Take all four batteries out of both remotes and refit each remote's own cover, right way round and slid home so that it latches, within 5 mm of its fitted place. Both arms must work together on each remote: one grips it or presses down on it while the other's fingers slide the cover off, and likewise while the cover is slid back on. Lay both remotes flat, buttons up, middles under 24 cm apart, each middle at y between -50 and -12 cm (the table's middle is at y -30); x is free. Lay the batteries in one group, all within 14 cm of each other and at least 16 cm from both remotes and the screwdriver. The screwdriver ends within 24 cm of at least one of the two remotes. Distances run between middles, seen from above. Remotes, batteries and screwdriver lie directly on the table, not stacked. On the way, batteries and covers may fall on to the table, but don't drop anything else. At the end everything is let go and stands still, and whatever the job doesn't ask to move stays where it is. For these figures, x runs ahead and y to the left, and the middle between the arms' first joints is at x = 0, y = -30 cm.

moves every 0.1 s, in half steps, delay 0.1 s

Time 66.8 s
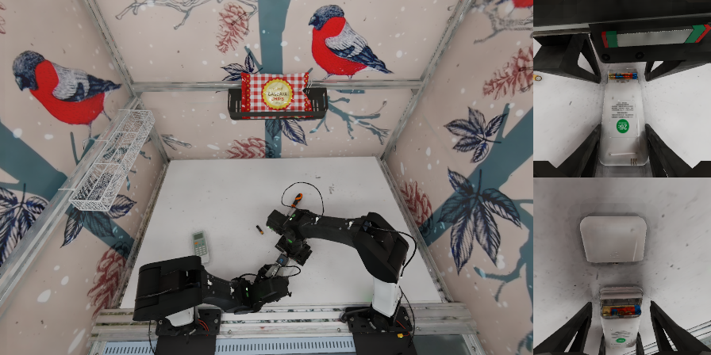C550 R526717335504600498579496439072 L515717321546565561579501439054

R499480504505496506500
R498480506504498505500
R498486506
R499496504
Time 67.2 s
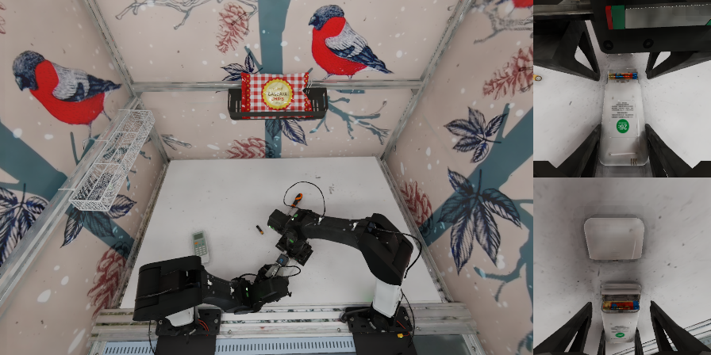C550 R526716335502600499580498440072 L515717321546565561579501439054

hold
hold
hold
hold
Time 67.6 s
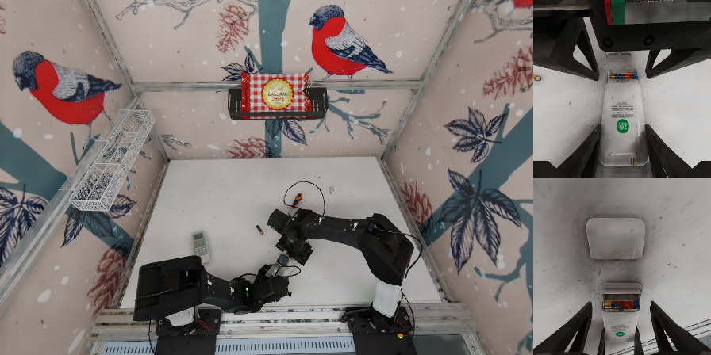C550 R526715335501600500580499441072 L515717321546565560579501439054

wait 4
R497498500500500500463
R500500500500500500463
R501502498500500500480
R499502502502500501492
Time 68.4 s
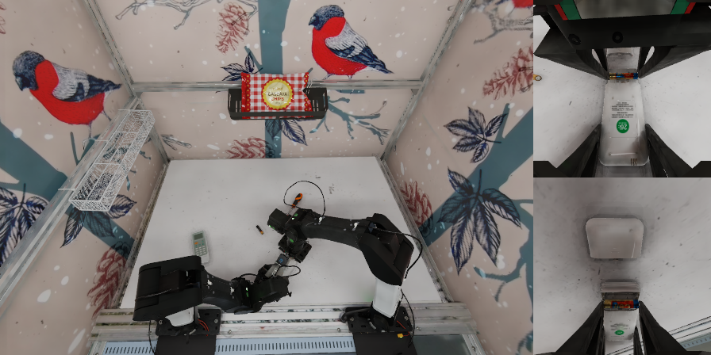C550 R526715335502600499580498441044 L515717321546565561579500439054

R497502500502500501492
R499502502502500501492
hold
hold
hold
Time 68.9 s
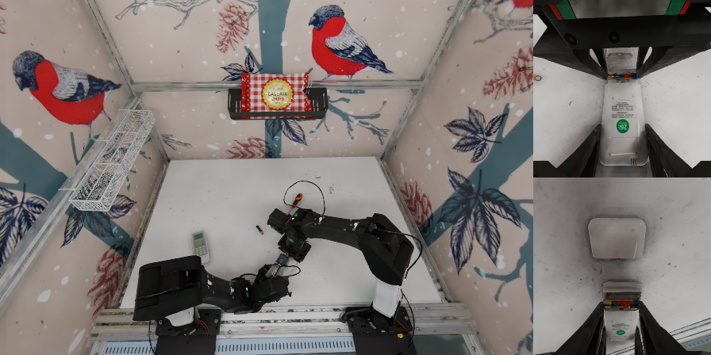C550 R526715336501600500580499441044 L515717321546565561579500439054

hold
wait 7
R501492498
R500484500
R501476498
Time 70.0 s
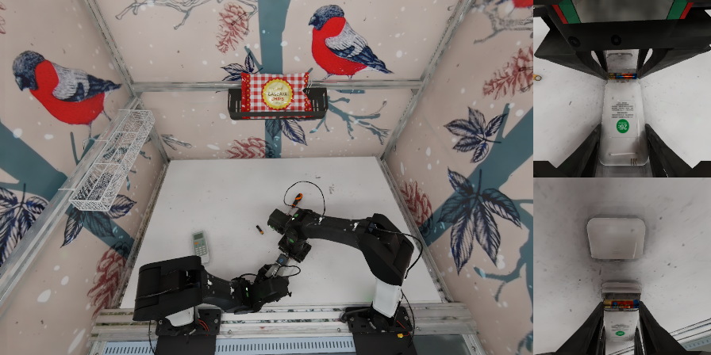C550 R526715335501600500580499441044 L515717321546565561579500439054

R502468501
R500456513501496498490
R498446526505492496490
R471446538512480494490
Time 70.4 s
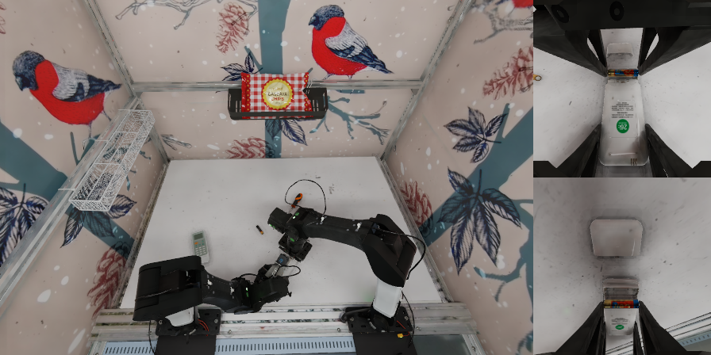C550 R526712336501600500581499441044 L515717321546565561579500439054

R452456544517472490490
R455474536514474488490
R450500530513472482490
R447510527516470479490
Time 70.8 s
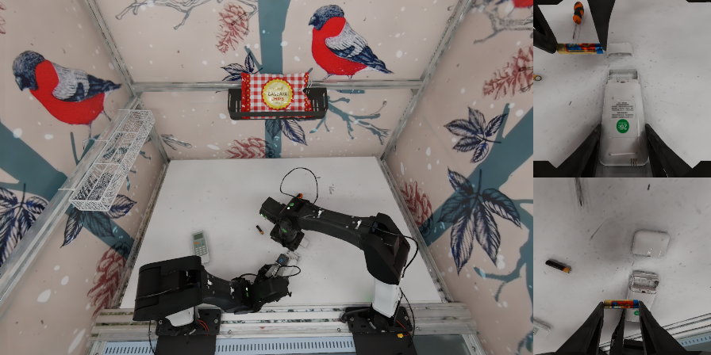C550 R517704343499600509586506450044 L515717321546565561579501439054

R451508528514472481490
R443508535518470483490
R443508539520470483490
R451510535518474483490
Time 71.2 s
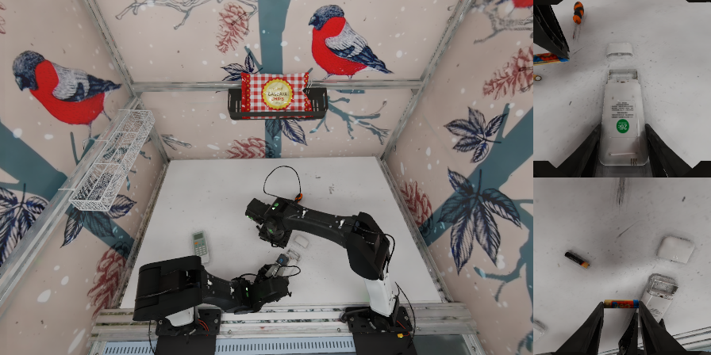C550 R508704347502599516593504463044 L515717321546565561579501439054

R447520533519472484490
R451526531519472482490
R454528531518474483490
R466536525516478485490
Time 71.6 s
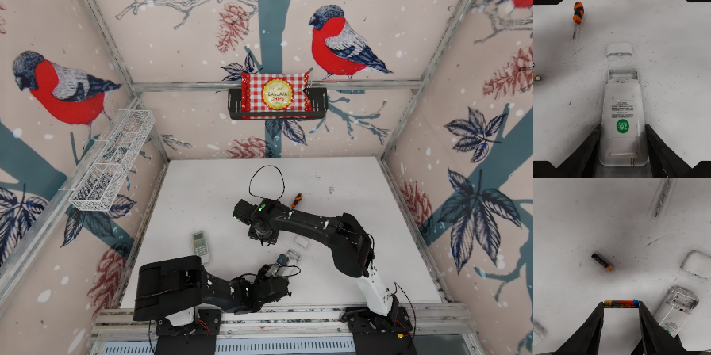C550 R499706351503597525597503476044 L515717321546565561579501439054

R480540520514480488490
R484538518514484491490
R488536516512488491490
R494542508509492492490
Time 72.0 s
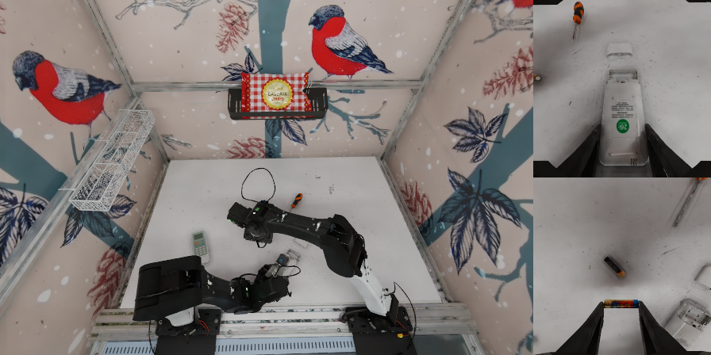C550 R495709354503595530599502484044 L515717321546565561579501439054

R498544506506494492490
R499544504504496491490
R498538506503498492490
R496538505503498492490
